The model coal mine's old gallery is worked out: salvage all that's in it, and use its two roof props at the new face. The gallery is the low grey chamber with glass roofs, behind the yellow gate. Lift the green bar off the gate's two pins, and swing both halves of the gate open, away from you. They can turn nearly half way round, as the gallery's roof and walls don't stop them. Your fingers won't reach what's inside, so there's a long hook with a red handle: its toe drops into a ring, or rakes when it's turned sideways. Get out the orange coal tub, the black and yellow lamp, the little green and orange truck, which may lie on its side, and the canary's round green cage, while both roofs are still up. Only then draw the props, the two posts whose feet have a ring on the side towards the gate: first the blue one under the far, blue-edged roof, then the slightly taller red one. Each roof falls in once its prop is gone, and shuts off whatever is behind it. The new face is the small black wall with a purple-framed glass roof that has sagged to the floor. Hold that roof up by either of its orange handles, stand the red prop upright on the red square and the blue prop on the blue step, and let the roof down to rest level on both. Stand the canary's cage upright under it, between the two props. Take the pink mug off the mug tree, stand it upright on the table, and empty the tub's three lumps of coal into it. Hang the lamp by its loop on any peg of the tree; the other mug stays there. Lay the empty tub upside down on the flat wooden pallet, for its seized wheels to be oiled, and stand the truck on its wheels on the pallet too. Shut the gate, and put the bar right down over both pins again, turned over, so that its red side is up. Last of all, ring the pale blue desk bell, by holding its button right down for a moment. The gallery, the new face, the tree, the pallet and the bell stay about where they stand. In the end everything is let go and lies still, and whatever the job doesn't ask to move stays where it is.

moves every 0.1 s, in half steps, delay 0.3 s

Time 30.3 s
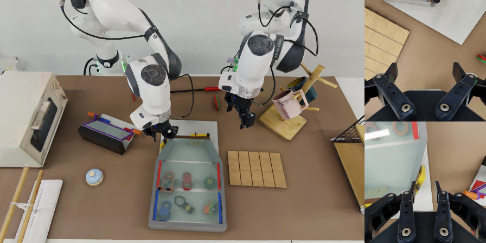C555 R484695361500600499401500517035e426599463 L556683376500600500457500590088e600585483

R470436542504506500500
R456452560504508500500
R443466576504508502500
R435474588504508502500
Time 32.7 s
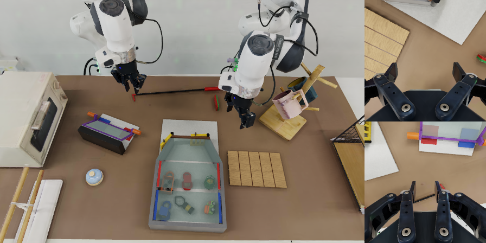C555 R454672405500600501405500532035e400579508 L556683376500600500457500590088e600585483

R486488506
R488488502
R490488500
R492488498
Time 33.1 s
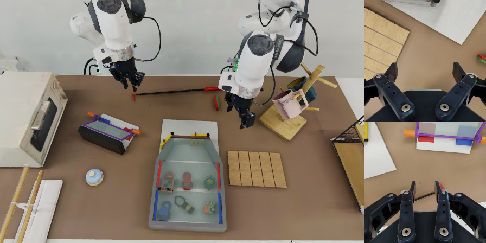C555 R452672407501600501406500533035e398579511 L556683376500600500457500590088e600585483

R492488496
R492488496
R492488496
R494490496
R496492498
R498494500
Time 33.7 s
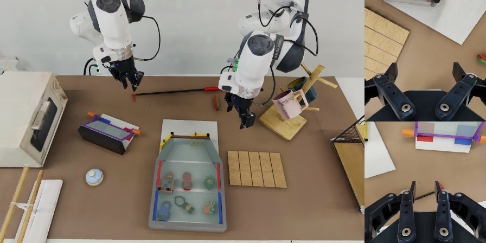C555 R452671407501600501406500533035e398579511 L556683376500600500457500590088e600585483

hold
hold
hold
L476506496500500502460
